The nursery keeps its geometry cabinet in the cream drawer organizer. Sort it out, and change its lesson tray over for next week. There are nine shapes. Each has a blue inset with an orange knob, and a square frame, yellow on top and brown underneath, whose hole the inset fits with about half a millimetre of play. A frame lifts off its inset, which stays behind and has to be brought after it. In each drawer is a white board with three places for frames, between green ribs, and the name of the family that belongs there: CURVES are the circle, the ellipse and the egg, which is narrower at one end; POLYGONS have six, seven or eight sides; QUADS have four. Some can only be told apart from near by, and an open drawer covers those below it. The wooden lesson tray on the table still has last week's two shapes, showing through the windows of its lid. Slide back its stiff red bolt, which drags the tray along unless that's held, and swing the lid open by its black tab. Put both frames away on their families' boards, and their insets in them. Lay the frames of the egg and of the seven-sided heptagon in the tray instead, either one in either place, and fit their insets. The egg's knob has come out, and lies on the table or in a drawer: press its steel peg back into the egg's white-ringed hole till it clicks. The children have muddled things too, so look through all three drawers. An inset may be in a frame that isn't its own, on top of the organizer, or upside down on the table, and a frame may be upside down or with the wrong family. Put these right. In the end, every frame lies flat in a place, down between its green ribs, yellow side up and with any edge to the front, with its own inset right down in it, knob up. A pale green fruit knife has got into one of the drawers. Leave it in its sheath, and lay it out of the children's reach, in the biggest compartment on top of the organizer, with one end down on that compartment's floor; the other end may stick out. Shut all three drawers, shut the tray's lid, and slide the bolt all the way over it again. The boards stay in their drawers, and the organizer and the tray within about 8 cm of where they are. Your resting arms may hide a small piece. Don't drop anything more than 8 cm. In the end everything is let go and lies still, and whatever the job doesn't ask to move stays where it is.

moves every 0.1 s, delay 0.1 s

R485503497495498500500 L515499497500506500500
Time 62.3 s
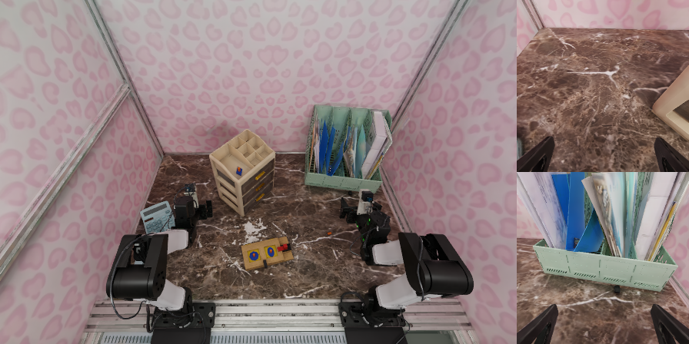C550 R594692375504521598600494497096 L434702381493551586600502507096

R471506494489497501500 L530498495500513500500
R465506493487496501500 L536497494500515500500
R468506490485499500500 L541492489501519499500
R473514486482501499500 L542490485501520499500
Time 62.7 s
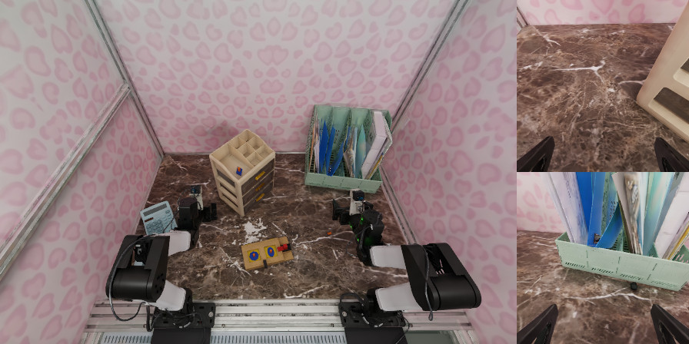C550 R584692374497527596600495505096 L441703379501553585600502498096

R477518484481502499500 L538491484501519500500
R480518481481503498487 L538492479501520500492
R481516480480504497487 L537495474501520500492
R482512481482503497493 L534495473501519500495
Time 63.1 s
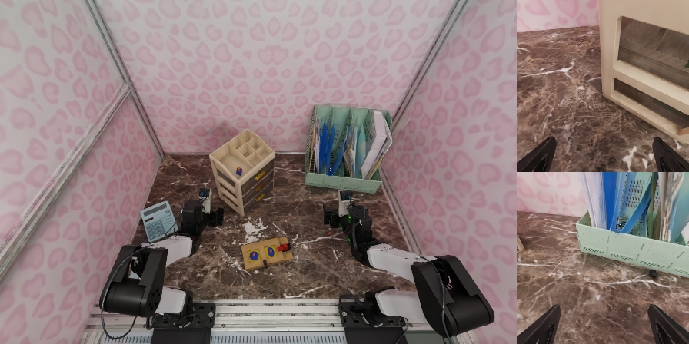C550 R573695369494542590599495509087 L452701373516552584598501481091

R480509480481503497484 L535495471501520499489
R480509478480503497484 L534495469501521499489
R480508479481503497491 L532496469501520499495
R479506477481503497484 L531497466500521499491
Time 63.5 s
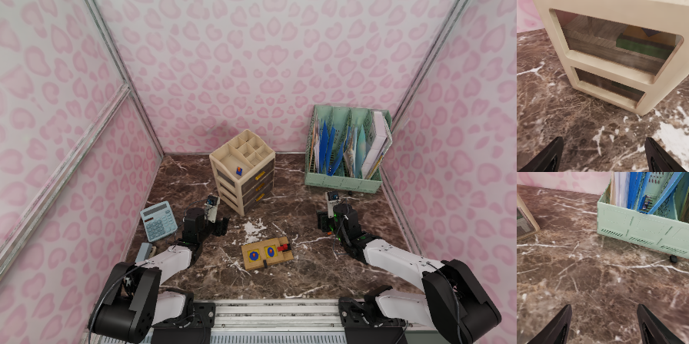C550 R563697364492558581599495514068 L461700364531552580593499464078

R477505475480503496484 L531498464500521500491
R478505476481503496492 L529499466500520500494
R478506475480503496485 L528501465500520500490
R478506472479503495485 L526502465500520500491
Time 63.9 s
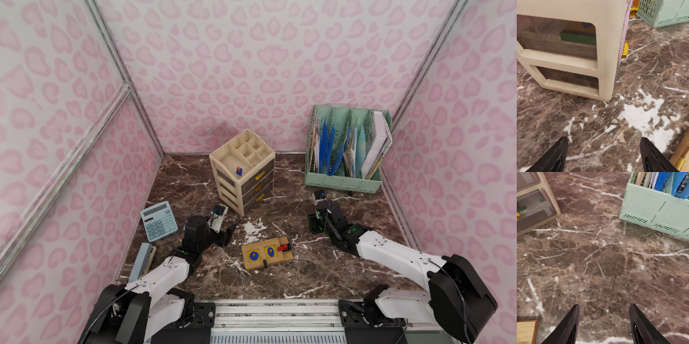C550 R551696359490570570598497518049 L469699354546551573585499447067

R478504472480503495492 L525502465500520500495
R476502471480502495493 L525500466500520500491
R477503469480503495494 L524500466500521500491
R476503467480502495500 L524501466500521500495
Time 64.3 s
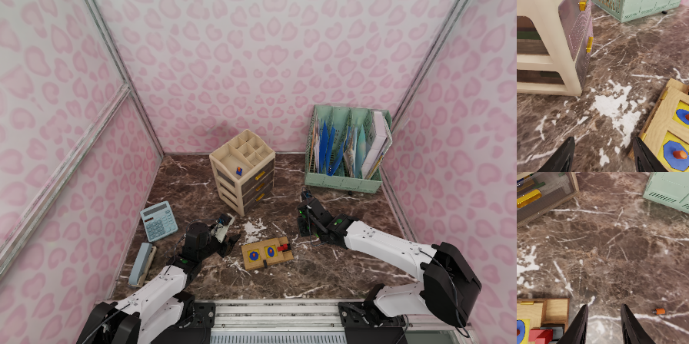C550 R540695353490582557598498520034 L476699344558550564574499433055

R475504463480501495500 L523501465500521500492
R476504461479501496500 L523500465500521500492
R476504461479501495500 L522499466500521500495
R479510463480502495500 L524498463501523500500
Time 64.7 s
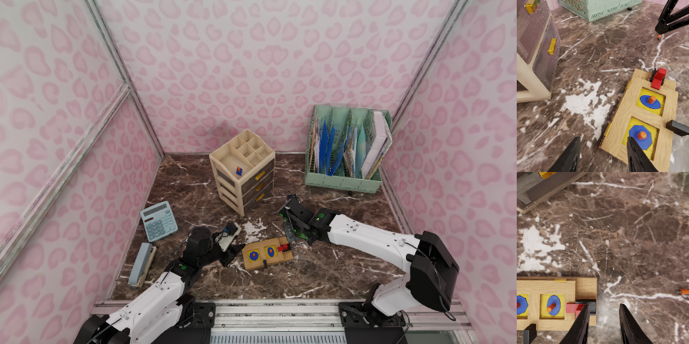C550 R528695344490590542597500522032 L482699335569550552561499421045

R481516464482502495500 L527497459500526500500
R493525472487502496500 L530496459501527500500
R501528482491502496500 L530495463501526500500
R505521491495502497500 L522493475501519499500
